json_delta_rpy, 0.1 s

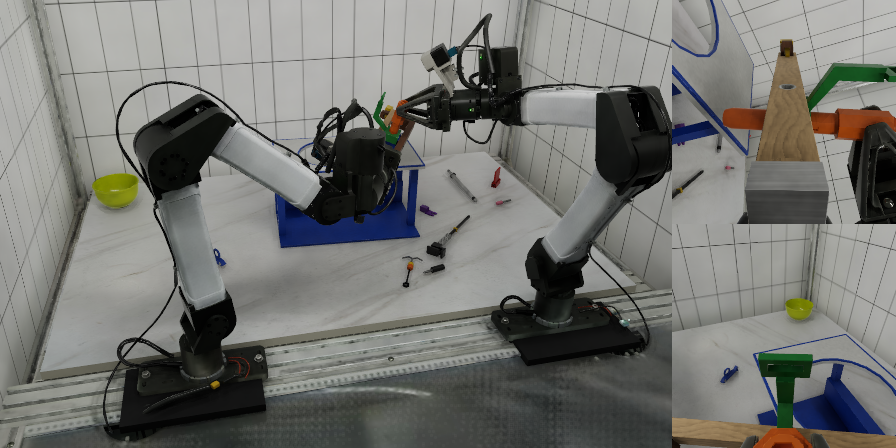R 300 -112 313, 42 90 -13, 91 -42 3, 23. L 223 -51 252, 88 -47 -5, -9 -27 96, 24. Camera -759 259 685, 85 -19 -49, -22 -98 0

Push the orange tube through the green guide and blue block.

{"right": {"position": {"x": 1.3, "y": 0.0, "z": 0.4}, "rotation": {"roll": -0.9, "pitch": 0.8, "yaw": 0.2}, "grip": 0.00}, "left": {"grip": 0.00}}
